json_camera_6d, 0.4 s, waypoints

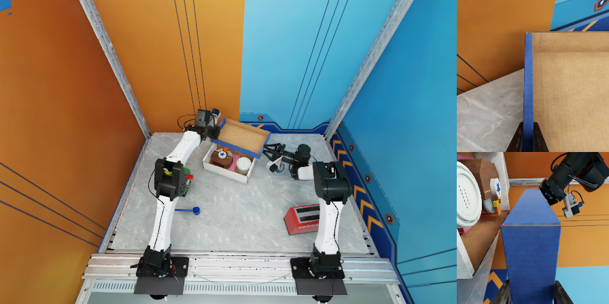R 189 -15 964, -90 -35 27, 3 -65 -76, 40. L -67 -117 1030, 33 -12 93, 90 33 -28, 9. Camera 882, 0 -64 -77
{"right": {"position": [0.189, -0.015, 0.964], "rotation": [-0.440, 0.676, -0.592, 0.028, -0.648, -0.761], "gripper": 0.040}, "left": {"position": [-0.067, -0.117, 1.030], "rotation": [0.276, -0.935, -0.223, 0.902, 0.332, -0.277], "gripper": 0.009}}

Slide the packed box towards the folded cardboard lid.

{"right": {"position": [0.188, -0.014, 0.965], "rotation": [-0.440, 0.676, -0.591, 0.028, -0.647, -0.762], "gripper": 0.000}, "left": {"position": [-0.067, -0.118, 1.030], "rotation": [0.276, -0.934, -0.226, 0.902, 0.333, -0.276], "gripper": 0.030}}
